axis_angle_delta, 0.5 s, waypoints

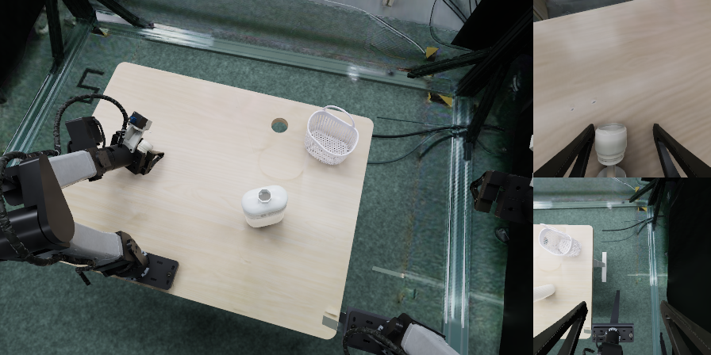R 276 -353 319, 46 -1 -89, 2 -100 2, 93. L 299 395 23, 62 -24 -74, -34 -94 2, 75. Camera 31 -9 833, 31 8 -95, 26 -97 0

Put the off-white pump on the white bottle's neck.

left position: 0.4 1.5 -0.1; rotation: 0.35 0.94 0.06 15.9; gripper: 7.4
